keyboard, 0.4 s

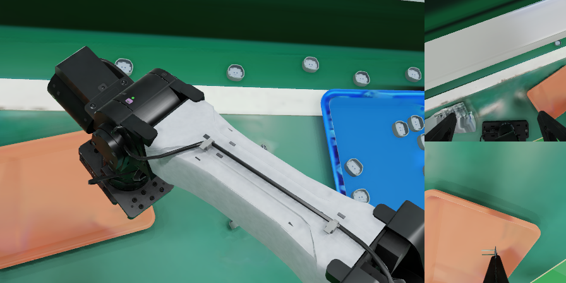R 47 640 173, 0 100 1, 64 0 -77, 1. L -293 403 272, 13 88 45, 97 -1 -26, 95. Camera 705, 24 90 35, 97 -26 0

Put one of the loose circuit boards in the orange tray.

R> d7 f28 s5 k1 q1 l2 x1
